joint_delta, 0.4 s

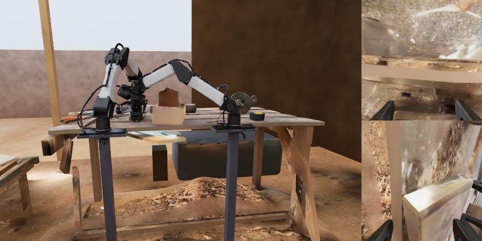R joints 68 148 123 -42 36 -37, 308 184 15, 67 7 -74, 73 10 67, 71. L joints -18 124 95 -56 -2 -22, 413 181 25, 10 0 -100, 7 -100 1, 70. Camera -1000 87 237, 97 -13 -19, -13 -99 -1

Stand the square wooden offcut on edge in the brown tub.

R500500500500500500501 L501502503488498501499
